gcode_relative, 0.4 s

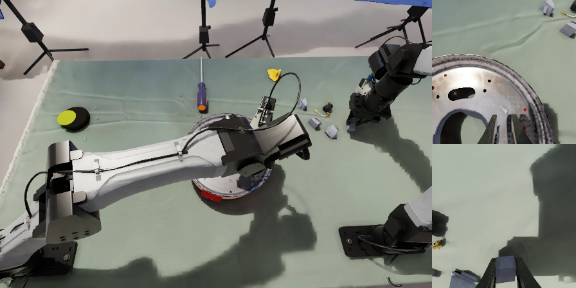R 337 -459 21, -5 1 -100, -31 -95 1, 23. L 237 -117 97, 55 -26 -79, -37 -93 5, 17. Camera -9 12 589, 45 -5 -89, -5 -100 3

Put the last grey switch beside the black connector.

T1 G91 G1 X0.0 Y0.0 Z0.0 A-0.2 B0.1 C0.0 S38.3
T2 G91 G1 X0.6 Y0.8 Z-19.9 A2.2 B-0.8 C-0.2 S18.7
